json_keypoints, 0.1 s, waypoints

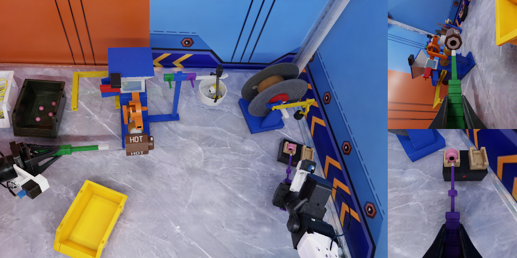R 255 -410 65, 64 -26 -72, -39 -92 -2, 20. L 359 234 123, 42 -90 -14, -36 -3 -93, 20. Camera 6 2 847, 50 -16 -85, -9 -99 14
{"right": {"points": [178.0, -378.9, 152.3, 262.6, -391.2, 65.8, 247.1, -428.0, 65.1]}, "left": {"points": [308.9, 342.1, 139.4, 352.1, 233.8, 104.5, 366.2, 234.9, 141.8]}}

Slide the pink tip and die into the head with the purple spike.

{"right": {"points": [178.2, -377.8, 136.8, 257.0, -394.2, 46.9, 247.1, -418.3, 46.3]}, "left": {"points": [308.6, 341.8, 139.6, 354.4, 234.0, 110.5, 363.9, 234.6, 135.1]}}
